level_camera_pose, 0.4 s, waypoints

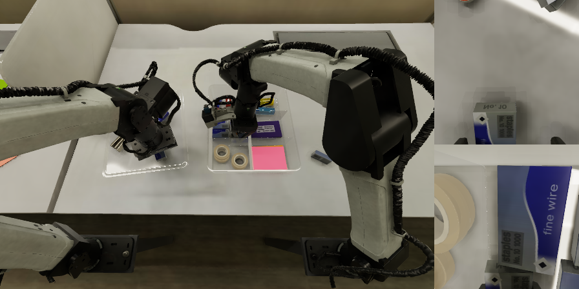R 62 522 268, -9 96 -28, -2 28 96, 28. L -171 510 223, -4 99 12, 92 -1 40, 58. Camera 548, -1 91 42, 100 1 0
R516630317491596472498528596028 L457628306496599512592499540058

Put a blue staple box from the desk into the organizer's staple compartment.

R516630319489597477499523597014 L456630304495599510592500540058
